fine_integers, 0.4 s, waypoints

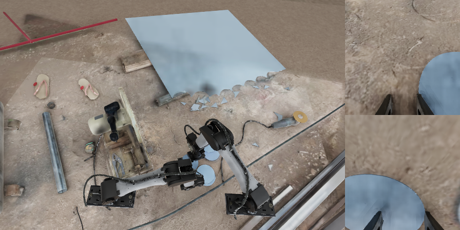R 294 -98 15, -4 5 -100, 41 -91 -6, 51. L 238 0 14, 74 25 -62, 30 -95 -2, 31. Camera -111 44 1224, 52 1 -85, 5 -100 2
29385,-9811,1497,-30148,-6442,445,5145,23817,46,1351,-26689,-3930,-12877,3147

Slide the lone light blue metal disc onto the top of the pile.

29177,-9548,1559,-29988,-6480,561,5040,23724,-1385,690,-27149,-3934,-12344,3178
